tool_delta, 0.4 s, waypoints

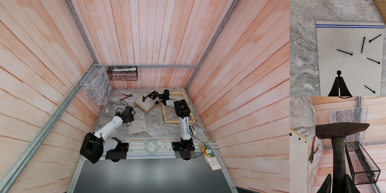R 63 706 591, -100 -4 4, 4 -99 10, 21. L -138 795 350, 10 93 35, 97 -18 19, 1. Camera 878, 1 77 63, 100 -1 0

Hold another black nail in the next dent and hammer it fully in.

R491501497499495500479 L542533481482540523499
